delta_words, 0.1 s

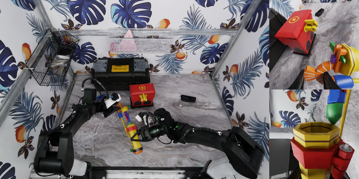R -3 736 275, -91 36 -19, 28 90 34, 41. L -99 732 467, 76 52 40, 37 16 -91, 33. Camera 900, 0 78 63, 100 0 0

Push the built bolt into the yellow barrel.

R right 4 down 1 near 11 tipnear 3 ccw 2 tipleft 1 close 41 L right 6 up 25 away 3 tipaway 6 cw 3 tipright 3 close 33
